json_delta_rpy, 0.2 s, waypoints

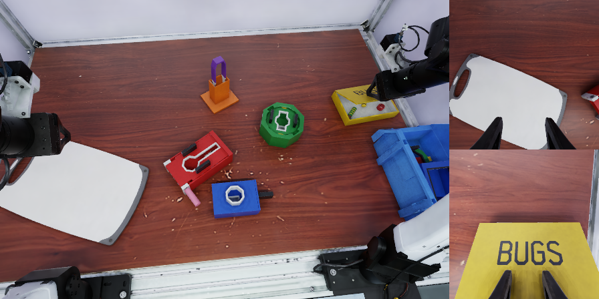R 409 -430 81, 44 7 -90, 12 -99 -2, 31. L 273 307 197, 47 -1 -88, 0 -100 1, 47. Camera 10 11 617, 44 -5 -90, -9 -100 0

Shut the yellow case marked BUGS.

{"right": {"position": {"x": -22.2, "y": -6.1, "z": -19.7}, "rotation": {"roll": -1.1, "pitch": -1.0, "yaw": 0.0}, "grip": 0.31}, "left": {"position": {"x": 0.1, "y": -0.9, "z": -0.3}, "rotation": {"roll": -0.2, "pitch": 0.1, "yaw": -0.1}, "grip": 0.50}}
